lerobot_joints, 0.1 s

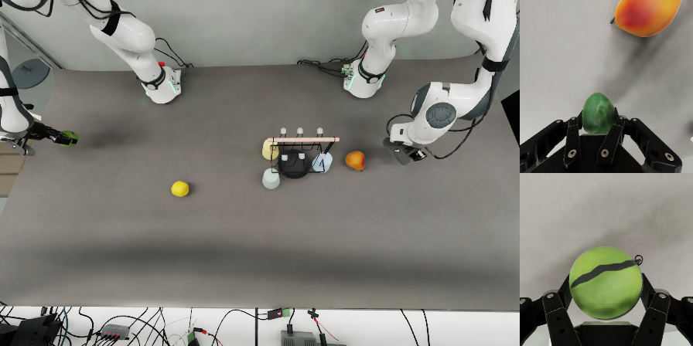R joints -21 18 -27 -126 3 125 -18, 311 -879 96, -27 16 -95, -50 -87 0, 75. L joints 4 4 2 -149 29 142 41, 395 616 84, -14 29 -95, -86 -51 -3, 59. Camera 797 35 936, -34 -4 -94, 0 100 -4
{"right_j1.pos": -20.9, "right_j2.pos": 17.7, "right_j3.pos": -26.7, "right_j4.pos": -125.7, "right_j5.pos": 2.6, "right_j6.pos": 125.0, "right_j7.pos": -18.2, "right_grip.pos": 85, "left_j1.pos": 3.8, "left_j2.pos": 3.9, "left_j3.pos": 2.0, "left_j4.pos": -148.7, "left_j5.pos": 29.2, "left_j6.pos": 142.4, "left_j7.pos": 40.5, "left_grip.pos": 67}

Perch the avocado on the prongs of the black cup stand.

{"right_j1.pos": -20.9, "right_j2.pos": 17.7, "right_j3.pos": -26.7, "right_j4.pos": -125.7, "right_j5.pos": 2.6, "right_j6.pos": 125.0, "right_j7.pos": -18.2, "right_grip.pos": 40, "left_j1.pos": 3.9, "left_j2.pos": 1.0, "left_j3.pos": 1.8, "left_j4.pos": -150.7, "left_j5.pos": 26.3, "left_j6.pos": 141.2, "left_j7.pos": 43.9, "left_grip.pos": 21}
